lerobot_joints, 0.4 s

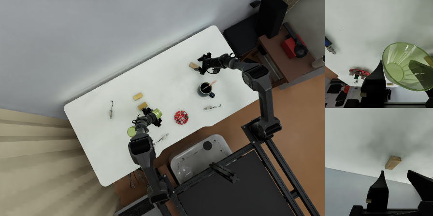R joints -7 146 -84 74 25 66, 508 -265 53, 44 37 -82, -64 77 0, 62. L joints -12 137 -65 -66 23 -56, 363 133 28, 11 -41 -90, 97 26 0, 66. Camera 225 162 1258, 13 -7 -99, -50 -87 0
{"right_j1.pos": -6.8, "right_j2.pos": 145.9, "right_j3.pos": -83.8, "right_j4.pos": 74.1, "right_j5.pos": 25.2, "right_j6.pos": 66.3, "right_grip.pos": 62, "left_j1.pos": -11.6, "left_j2.pos": 136.8, "left_j3.pos": -65.5, "left_j4.pos": -66.3, "left_j5.pos": 22.8, "left_j6.pos": -55.7, "left_grip.pos": 66}

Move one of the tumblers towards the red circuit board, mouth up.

{"right_j1.pos": -6.8, "right_j2.pos": 145.9, "right_j3.pos": -83.8, "right_j4.pos": 74.1, "right_j5.pos": 25.2, "right_j6.pos": 66.3, "right_grip.pos": 62, "left_j1.pos": -15.1, "left_j2.pos": 130.4, "left_j3.pos": -62.0, "left_j4.pos": -65.5, "left_j5.pos": 18.4, "left_j6.pos": -49.5, "left_grip.pos": 25}
